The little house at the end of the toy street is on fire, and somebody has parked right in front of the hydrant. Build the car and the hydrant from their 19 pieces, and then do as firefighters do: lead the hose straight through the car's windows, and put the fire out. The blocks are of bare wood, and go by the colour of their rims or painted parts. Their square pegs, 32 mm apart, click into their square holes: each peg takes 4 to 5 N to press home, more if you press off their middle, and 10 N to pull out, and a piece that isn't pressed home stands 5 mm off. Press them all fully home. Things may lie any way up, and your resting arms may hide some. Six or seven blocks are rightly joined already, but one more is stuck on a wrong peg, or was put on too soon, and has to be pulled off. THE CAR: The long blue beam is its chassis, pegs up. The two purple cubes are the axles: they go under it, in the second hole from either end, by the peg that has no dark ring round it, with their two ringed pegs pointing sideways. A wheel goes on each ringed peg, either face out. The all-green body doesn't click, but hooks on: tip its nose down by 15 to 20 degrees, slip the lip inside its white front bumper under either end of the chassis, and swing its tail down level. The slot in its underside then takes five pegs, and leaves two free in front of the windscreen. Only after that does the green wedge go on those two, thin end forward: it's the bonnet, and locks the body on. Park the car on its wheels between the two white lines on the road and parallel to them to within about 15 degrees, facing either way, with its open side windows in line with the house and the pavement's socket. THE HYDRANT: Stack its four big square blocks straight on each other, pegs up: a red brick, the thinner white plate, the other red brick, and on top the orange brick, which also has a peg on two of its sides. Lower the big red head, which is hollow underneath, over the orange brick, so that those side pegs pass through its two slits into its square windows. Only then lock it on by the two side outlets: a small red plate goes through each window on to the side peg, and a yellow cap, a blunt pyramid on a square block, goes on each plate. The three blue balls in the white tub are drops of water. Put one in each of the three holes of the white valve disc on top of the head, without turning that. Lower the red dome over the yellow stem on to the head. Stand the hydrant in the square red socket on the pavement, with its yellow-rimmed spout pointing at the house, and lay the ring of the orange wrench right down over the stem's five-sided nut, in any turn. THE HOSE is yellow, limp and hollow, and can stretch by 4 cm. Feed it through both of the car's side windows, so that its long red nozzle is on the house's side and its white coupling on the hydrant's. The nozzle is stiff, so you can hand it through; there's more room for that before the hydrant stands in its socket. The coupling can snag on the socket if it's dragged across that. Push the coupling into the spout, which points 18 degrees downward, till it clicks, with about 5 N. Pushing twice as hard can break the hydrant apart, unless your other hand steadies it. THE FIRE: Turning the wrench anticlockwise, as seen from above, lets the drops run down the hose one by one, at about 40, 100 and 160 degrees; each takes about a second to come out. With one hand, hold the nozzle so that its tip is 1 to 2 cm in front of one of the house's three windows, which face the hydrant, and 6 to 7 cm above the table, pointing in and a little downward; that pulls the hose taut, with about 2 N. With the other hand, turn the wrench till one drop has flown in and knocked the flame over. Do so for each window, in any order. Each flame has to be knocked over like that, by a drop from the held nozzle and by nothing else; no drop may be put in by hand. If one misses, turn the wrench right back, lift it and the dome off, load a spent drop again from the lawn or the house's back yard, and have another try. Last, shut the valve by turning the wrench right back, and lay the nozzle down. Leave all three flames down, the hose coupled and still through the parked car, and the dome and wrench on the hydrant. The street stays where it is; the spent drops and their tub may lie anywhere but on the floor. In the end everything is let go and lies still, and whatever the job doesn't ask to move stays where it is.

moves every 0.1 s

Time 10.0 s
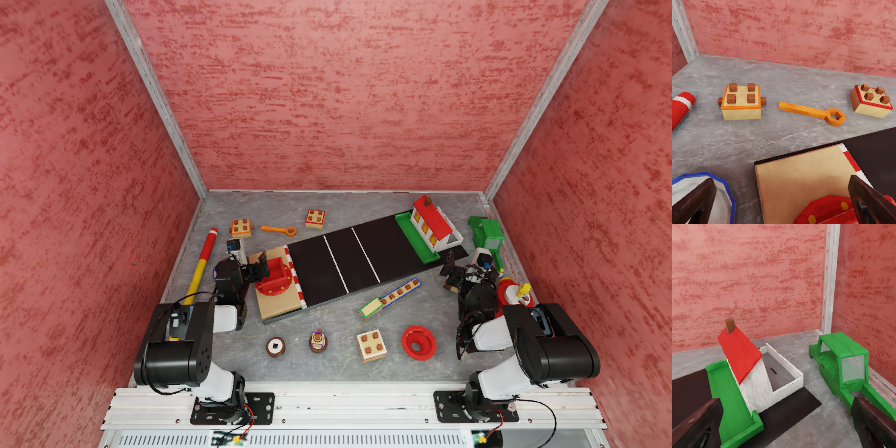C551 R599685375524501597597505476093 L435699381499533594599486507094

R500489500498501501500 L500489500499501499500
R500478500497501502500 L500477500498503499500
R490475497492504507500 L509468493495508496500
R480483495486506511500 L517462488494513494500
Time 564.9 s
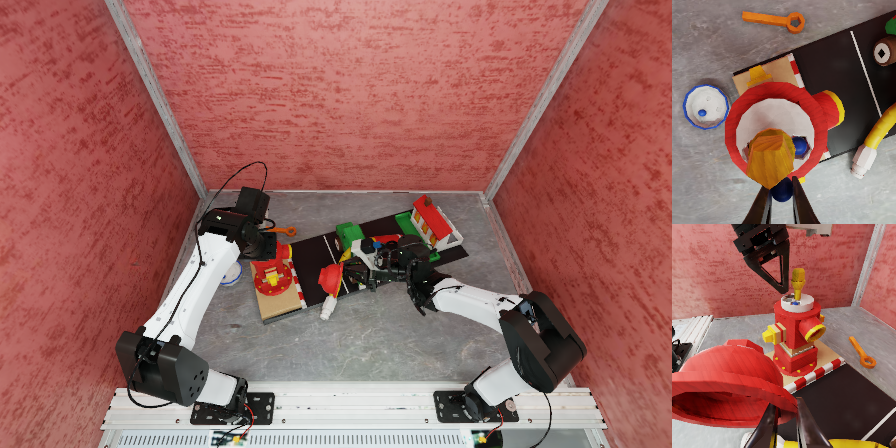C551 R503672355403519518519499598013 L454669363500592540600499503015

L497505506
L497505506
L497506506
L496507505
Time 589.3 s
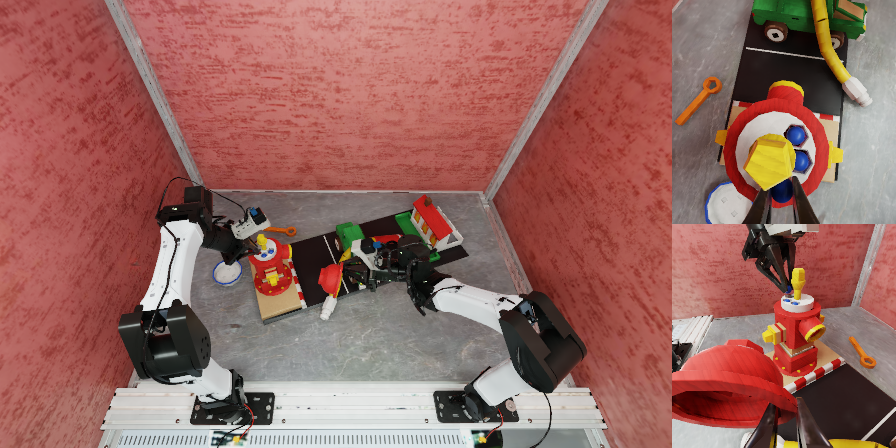C551 R503672355403518519519499598013 L448670366551581529552498414015

L500503502
L499502502
L499501502
hold
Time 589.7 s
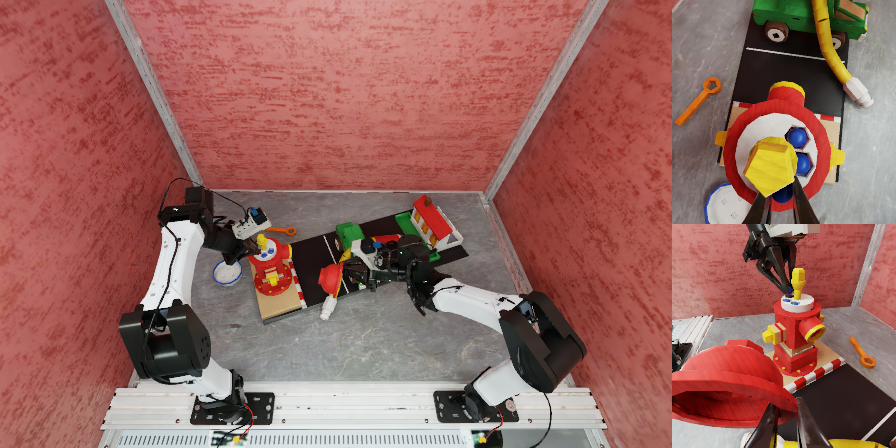C551 R503672355403518519519499598013 L449671366551581530552498414015

hold
hold
L499502501
L499503502
L498502501
L498502500
L499501500
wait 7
L498502500
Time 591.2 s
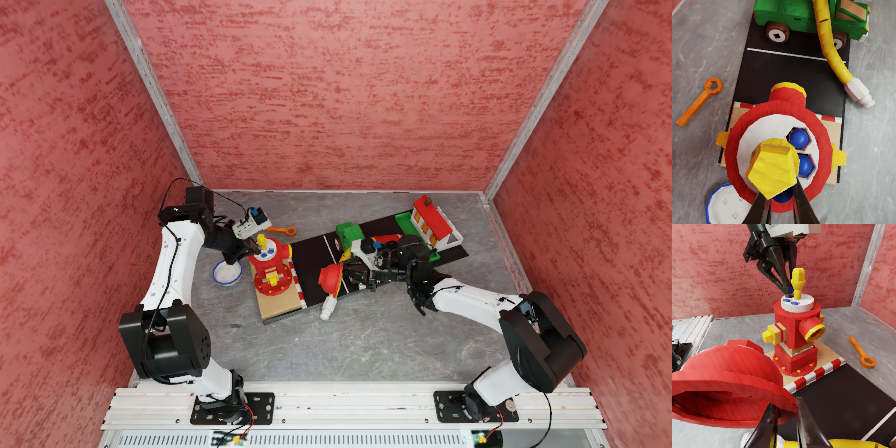C551 R503672355403518519519499598013 L449671366551581530552499415015

L498502500
hold
L499501500
hold
L500500500
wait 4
L499501500500501500500
L498502501500503500500
L499502500500503500500
L500501501
hold
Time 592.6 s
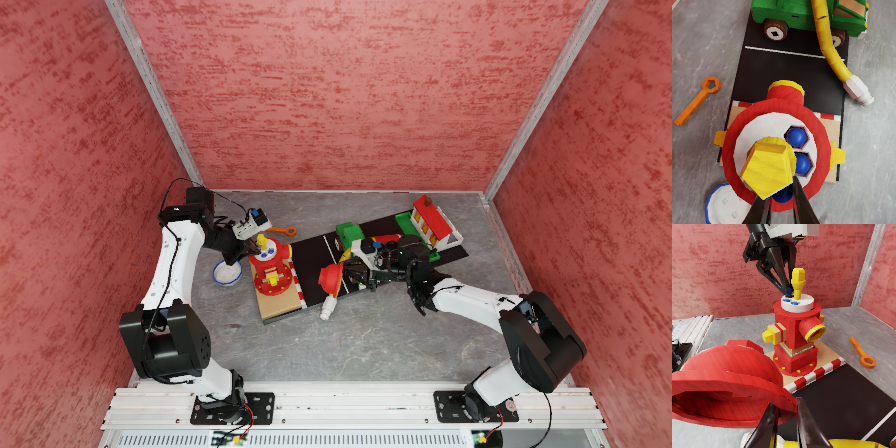C551 R503672355403518519519499598013 L449671366551581529551499414015

L500499502
L499499502
L499500502
L500500502
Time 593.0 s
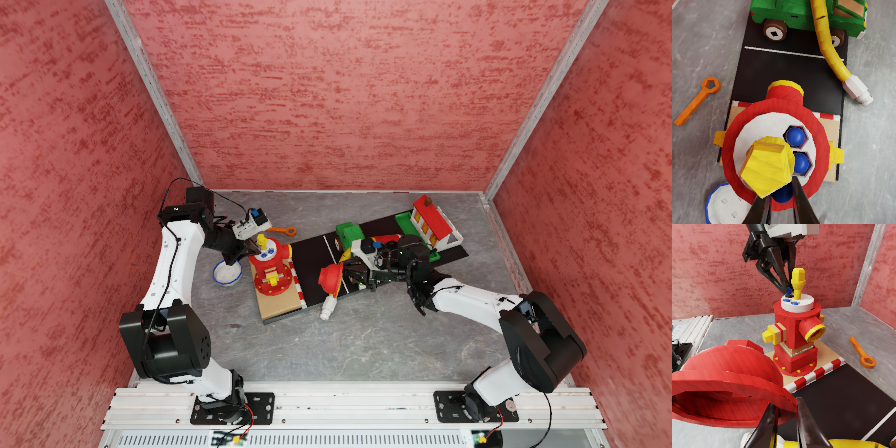C551 R503672355403518519519499598013 L449671366551581529551499414015

L500500502
L500500502
L499500502
L499500502
L499500503
L500500503
L500500503
L500500503
L499500503
L499500503
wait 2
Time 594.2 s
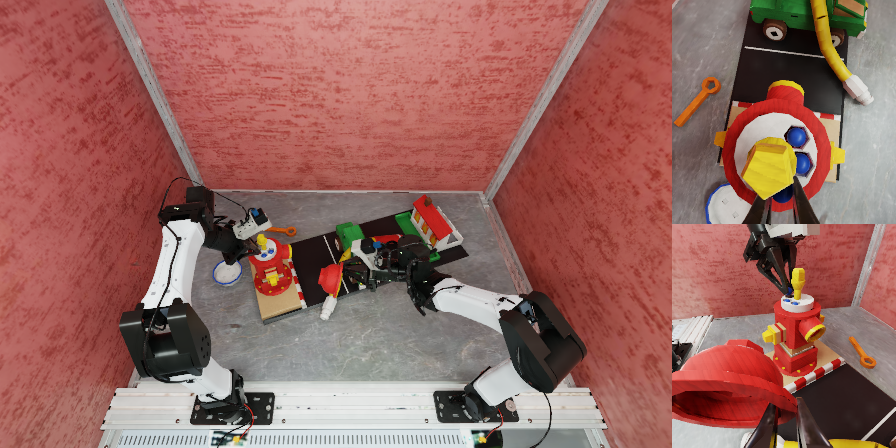C551 R503672355403518519519499598013 L449671366551581528550499414015

hold
hold
hold
L501500500500500499514
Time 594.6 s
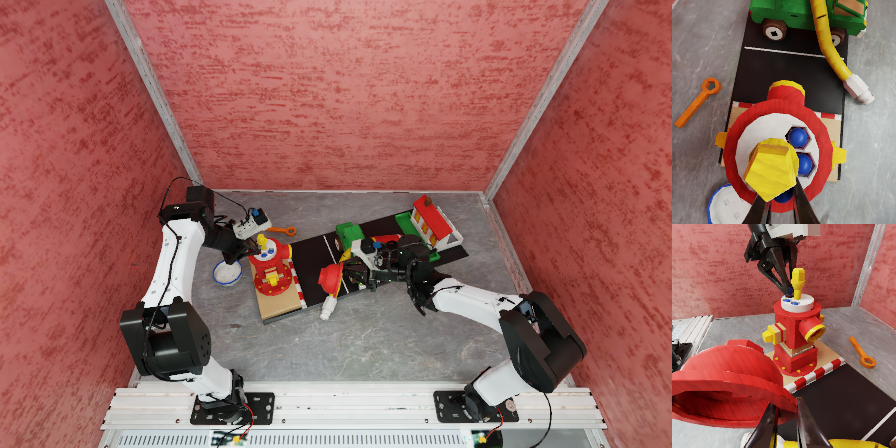C551 R503672355403518519519499598013 L449671366551581528550499413017

L501499500500500499509
hold
hold
hold
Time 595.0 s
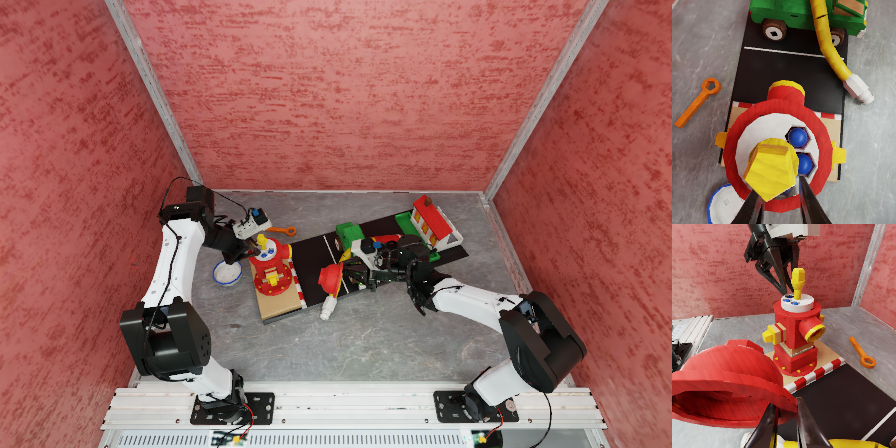C551 R503672355403518519519499598013 L449671366551581528550499413024

hold
hold
hold
hold
hold
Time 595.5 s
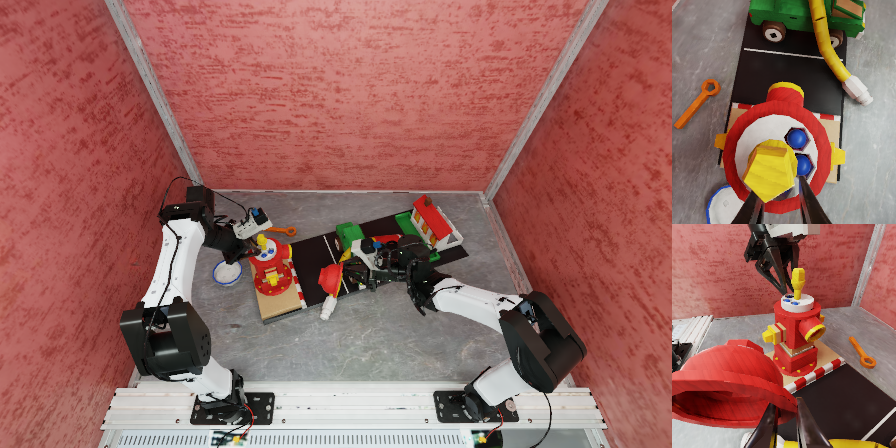C551 R503672355403518519519499598013 L449671366552581528549499413024

hold
R493493506503502504490 L495490497
R487486512506503508490 L491480494499499499500
R480477520509506513490 L490471492497495494500
R474471526511508517490 L494470488493491489500
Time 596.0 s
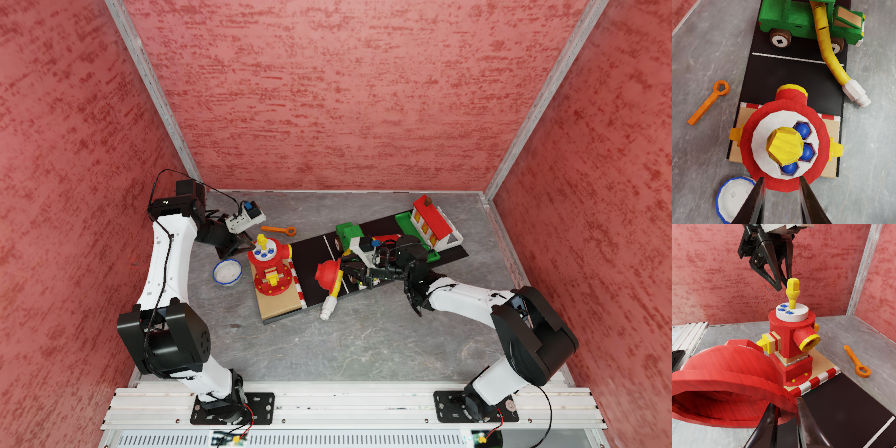C551 R500670358403512521521496598013 L446664366552579531552499415024

R471462529513509520490 L506472486489489484500
R472456530514510521490 L516473487487488481500
R475455529514511521490 L524472489485487479540
R477457527513511521490 L526471490485486478540
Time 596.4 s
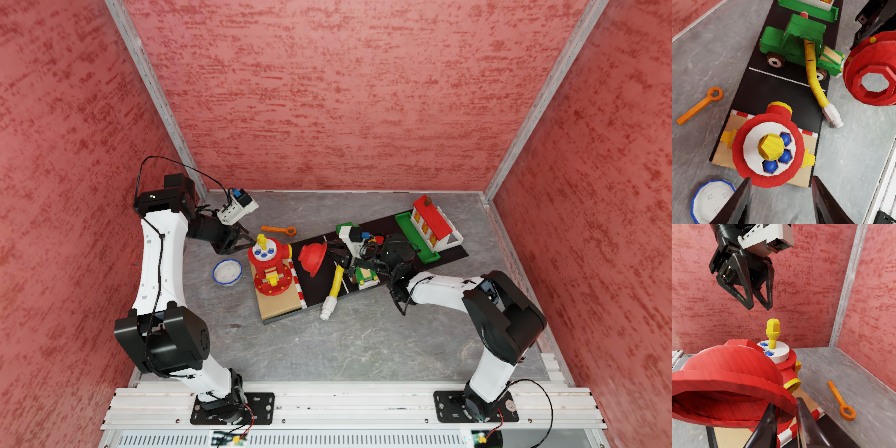C551 R490661366404493528529489595013 L449654364561573531560482422052

R480462525512510520490 L528470492484485478530
R483467523510509518490 L530470492484486477509
R486472520508508516490 L530468493484486478505
R489475517507508514490 L529467493484486478500
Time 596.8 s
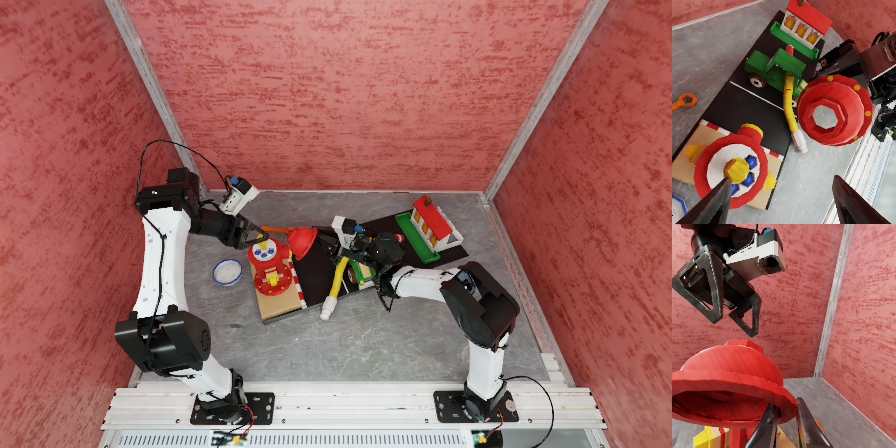C551 R484653372409475533537484592013 L457646363571563530564459435071

R493482512504506510490 L527465492485487479500
R497490508502504507490 L525466492486489480500
R499495505500503504490 L519470493490491484500
R499498505500503503490 L509476495491492485500
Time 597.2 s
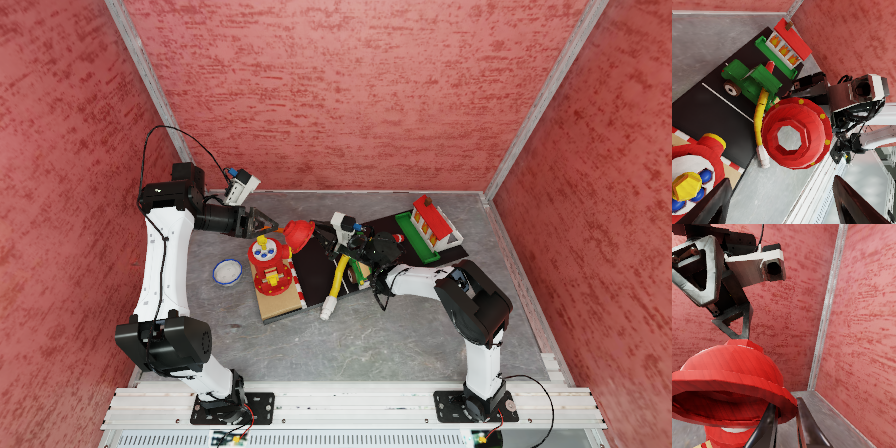C551 R483649374411469534540483590013 L463639363578555529561440449072

R498500505499503502490 L500481496491492484500
R498500505499502502490 L494488498492493486500
R498500504 L491495498494494488500
R498501504 L493501498494496491500
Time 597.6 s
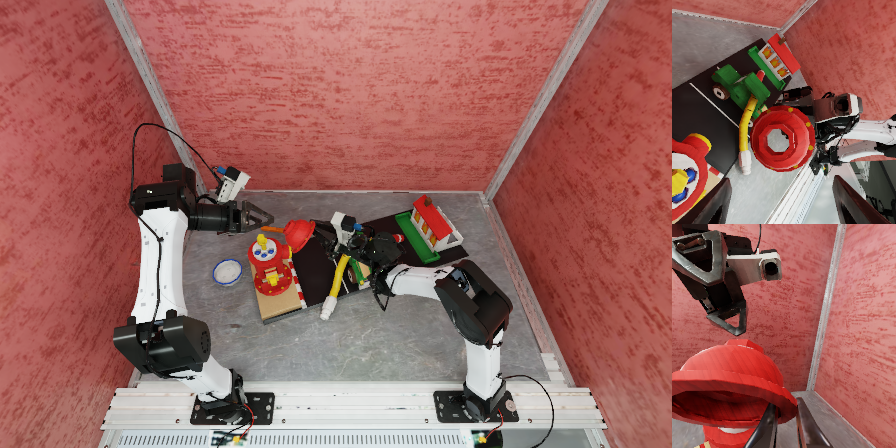C551 R483649374411469534541483590013 L462635363583546532556429458072

R498500504 L495505498494498493500
R498500504 L497504497496499495500
R498501504 L499507499496499495500
R498501504 L501510501496499496500
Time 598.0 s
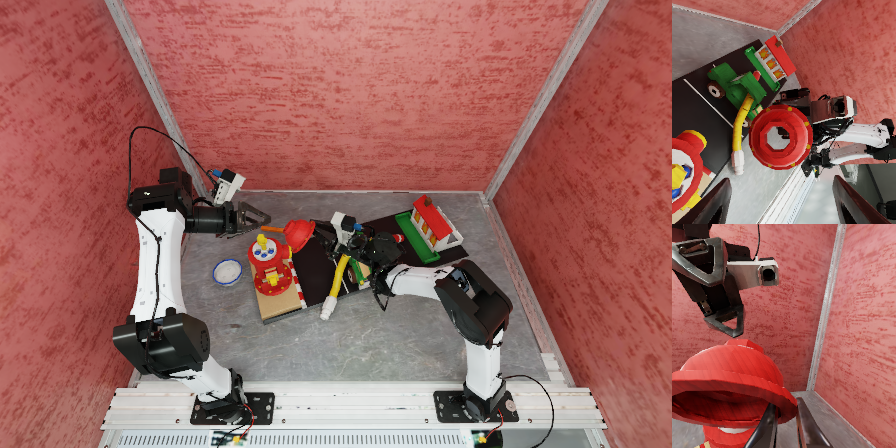C551 R483649374411469534541483590013 L460636363585543532553424462072

R498501504 L501511503497499496500
R498501504 L501507503499499497500
R498501504 L501504502
R498501504
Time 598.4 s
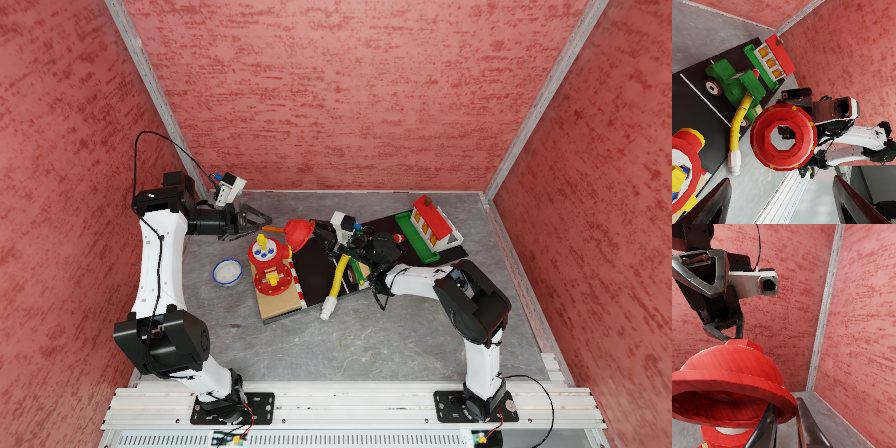C551 R483649374412469535541484590013 L460638363586541531550421465072

R498500502
hold
L500501498
hold
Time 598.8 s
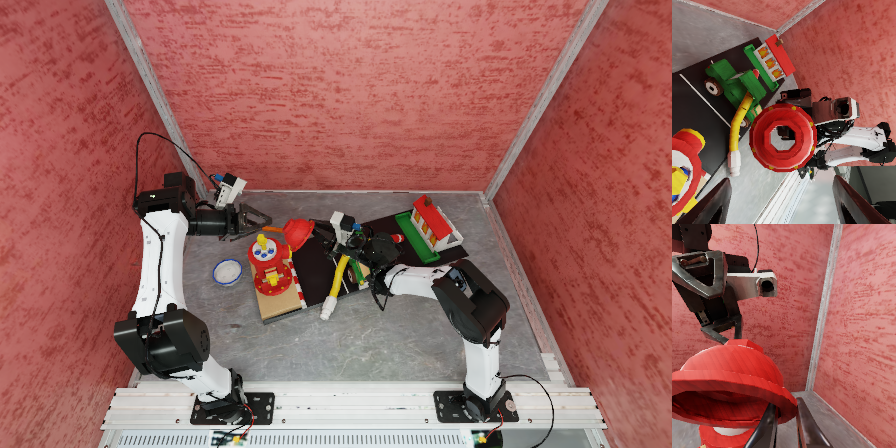C551 R483650375412468536542485590013 L460639364586541531550420466072

L500498498
L501498498
L500498498
L500498498
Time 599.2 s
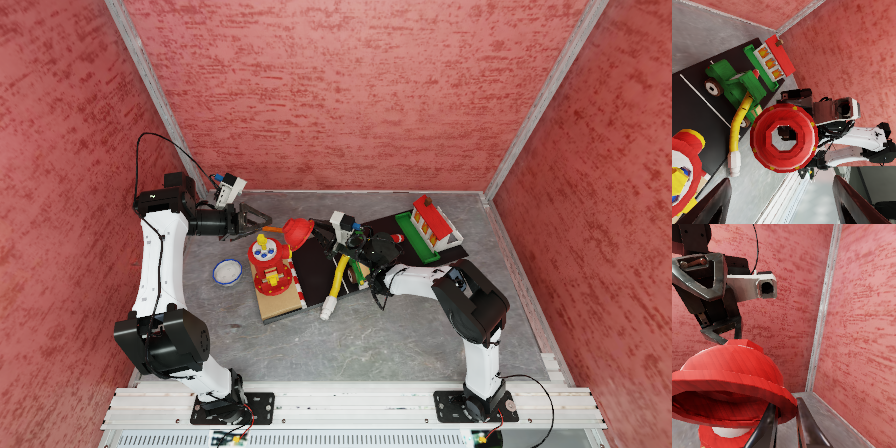C551 R483649375412468536542485589013 L460639364586541531550420466072

L500498497
L500498497
L500498497
L500498497
L500498498
L500498498
L500498498
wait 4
L505501502
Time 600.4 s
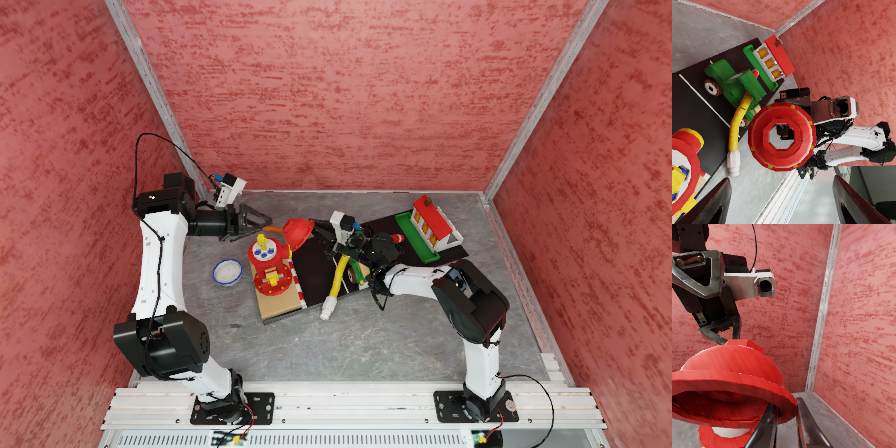C551 R483649375412468536542485589013 L461639363586541531550421465072

L510503505
L517506507
L521507510
L515505509
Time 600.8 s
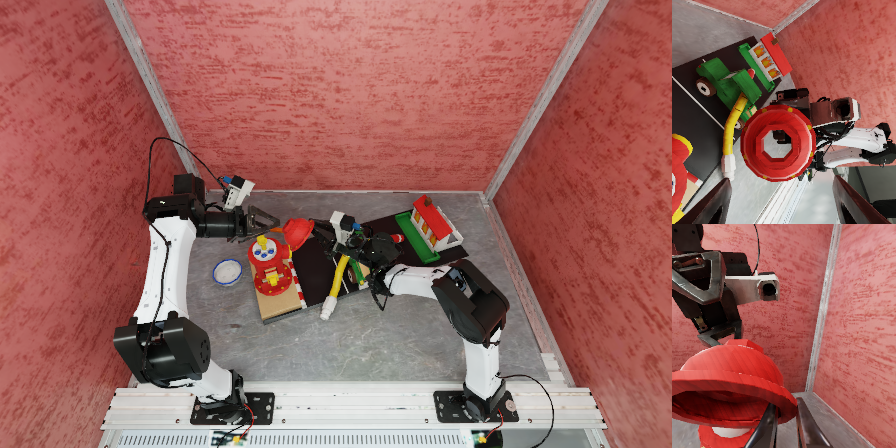C551 R483649375412468536542485589013 L465640363587539530548420465072

L511505511501497502500
L509506512501497502500
L509507511501497503500
L509506511501498503500
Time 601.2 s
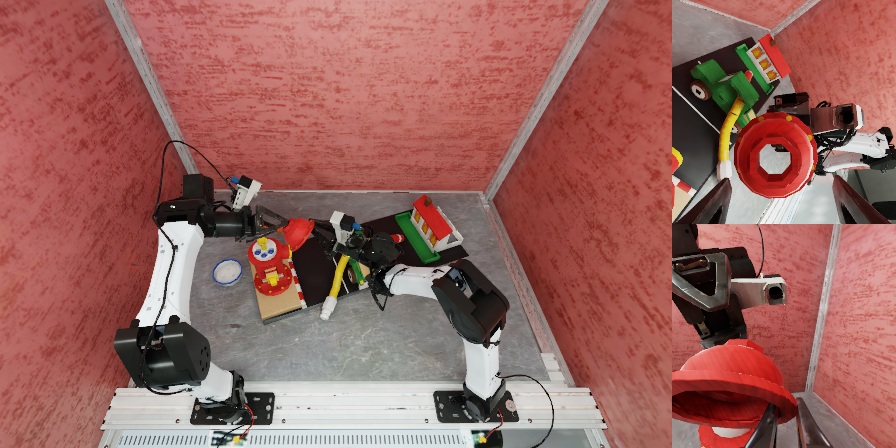C551 R483649375412468536542485589013 L469641365587538530548419465072

L507505510501498503500
L507505509501498503500
L505505507502498503500
L506505507502498503500
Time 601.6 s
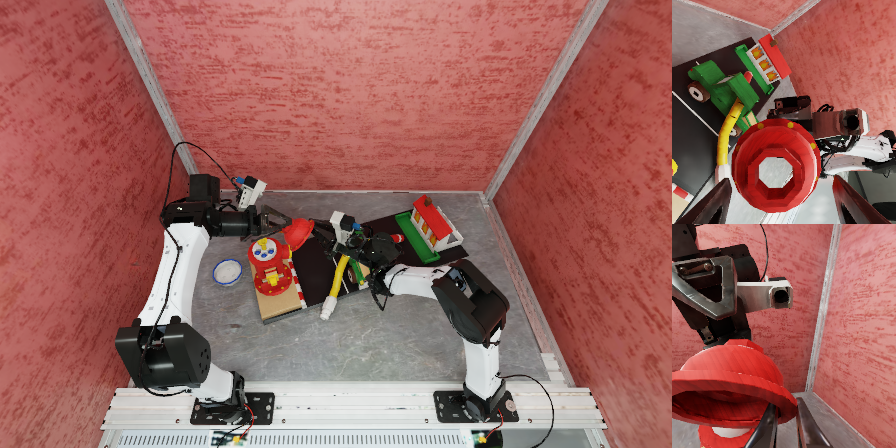C551 R483649375412468536542485589013 L471643366587538530548419466072

L506505508502498503500
L505503508502498503500
L502503507501498503500
L500502506501498503500
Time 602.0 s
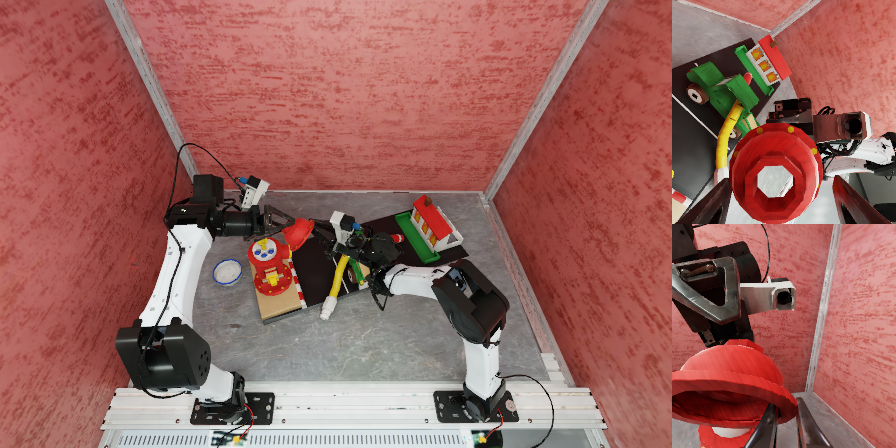C551 R483649375412468536542485589013 L473643367587538531548419465072

L500503505501498503500
L500503505501498503500
L500503504501498503500
L500502504501499503500
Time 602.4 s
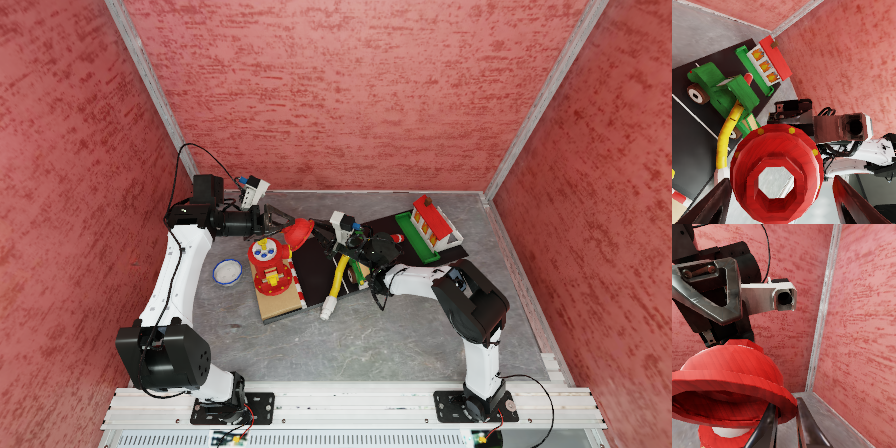C551 R483649375412468536542485589013 L473643367587538531548419466072

L500502504501499503500
L500502504501499503500
L500502504502499503500
L500502504501499503500
L500502504501499503500
L500502504501499503500
L500502504501499503500
L500502504501499503500
L500502503502499503500
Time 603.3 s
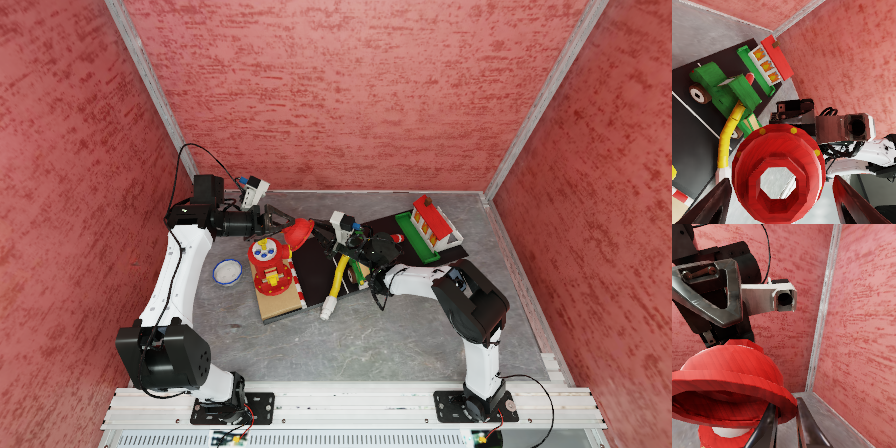C551 R483649375412468536542485589013 L473644368586539531549420466072

L500501503
L500500503
L500499502
L500499502
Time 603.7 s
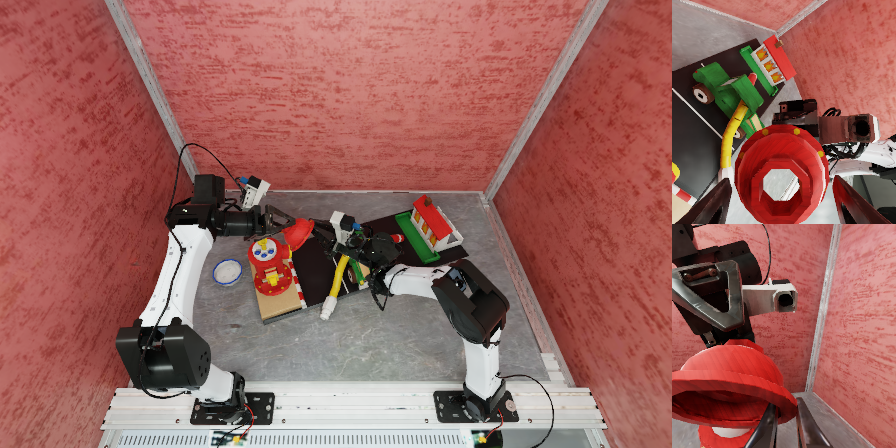C551 R483649375412468536542485589013 L473644368586540532550420466072

L500499502
L500499502
L500498502
L500498502
L500499501
L500499501501500500460
L500498501501500500460
L500499501501500500460
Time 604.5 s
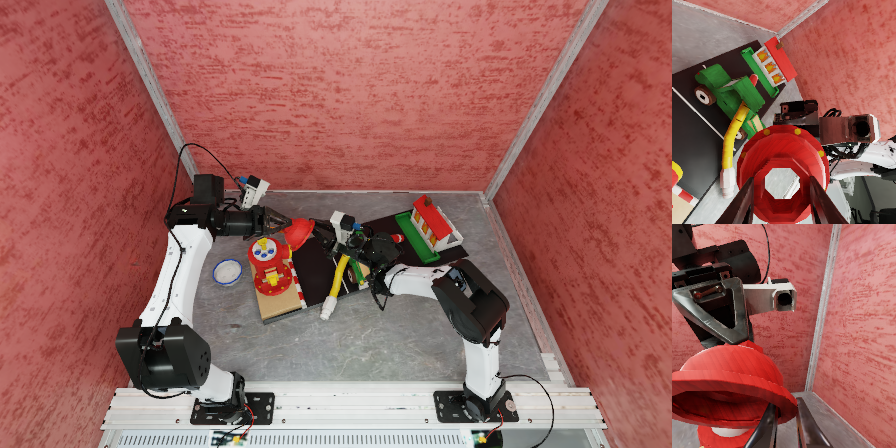C551 R483649375412468536542485589013 L472644368585541533551421466038

L499497500500501500463
L499497500500500500464
L499497500500500500464
hold
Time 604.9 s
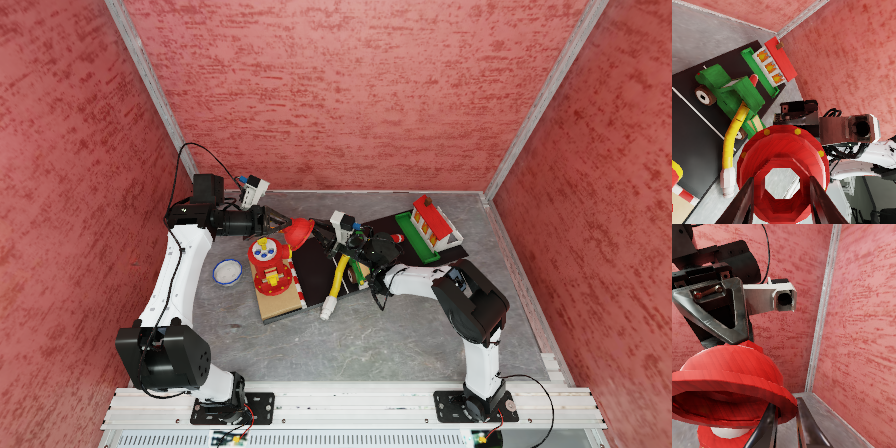C551 R483649375412468536542485589013 L472644368585541533551421466038

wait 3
R500501500500500500519
R500501500500500500519
R500501500500500500516
hold
